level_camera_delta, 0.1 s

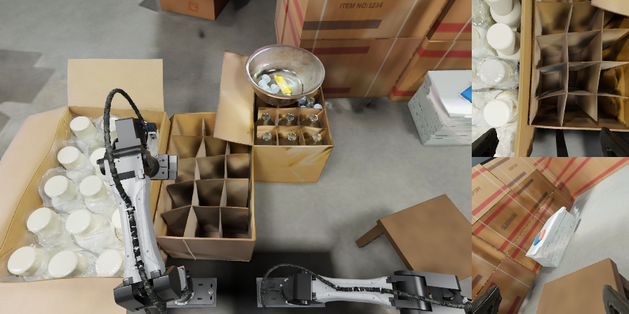R 798 841 138, 79 -3 61, 42 75 -51, 93. L -223 651 388, -3 88 47, 100 2 3, 93. Camera 1286, 0 84 55, 100 0 0

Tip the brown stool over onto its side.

R485518492513485510501 L500500500
